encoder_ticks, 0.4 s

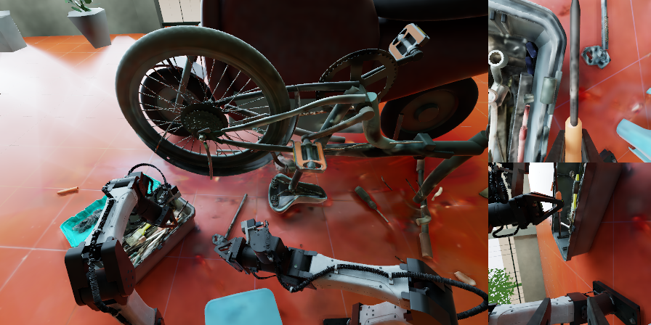R joints 65 83 53 7 -4 87, 184 104 227, 33 86 -38, -11 -37 -92, 32. L joints 9 100 87 -79 27 34, 317 286 167, 4 -45 -89, -42 -82 39, 14. Camera -79 33 887, 69 -1 -72, -4 -100 -2
2782,2993,2650,2133,2001,3033,32,2154,3186,3038,1146,2350,2439,14

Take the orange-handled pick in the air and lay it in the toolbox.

2772,2983,2631,2099,1999,3033,32,2218,3221,3066,1169,2214,2610,0
